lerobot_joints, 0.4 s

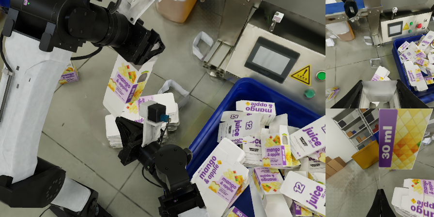R joints 59 95 50 42 -21 30, 205 230 241, 18 98 -4, 84 -17 -52, 2. L joints 13 88 121 -82 18 17, 340 245 387, 68 -15 -72, -19 -98 3, 63. Camera 59 -5 802, 37 28 -89, 61 -79 0
{"right_j1.pos": 58.9, "right_j2.pos": 94.8, "right_j3.pos": 50.2, "right_j4.pos": 42.0, "right_j5.pos": -21.3, "right_j6.pos": 30.0, "right_grip.pos": 3, "left_j1.pos": 13.3, "left_j2.pos": 88.0, "left_j3.pos": 120.8, "left_j4.pos": -82.2, "left_j5.pos": 18.0, "left_j6.pos": 16.6, "left_grip.pos": 67}

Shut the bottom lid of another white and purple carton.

{"right_j1.pos": 56.9, "right_j2.pos": 96.5, "right_j3.pos": 50.6, "right_j4.pos": 43.7, "right_j5.pos": -23.3, "right_j6.pos": -3.0, "right_grip.pos": 1, "left_j1.pos": 13.3, "left_j2.pos": 88.1, "left_j3.pos": 120.8, "left_j4.pos": -82.3, "left_j5.pos": 18.1, "left_j6.pos": 16.5, "left_grip.pos": 64}
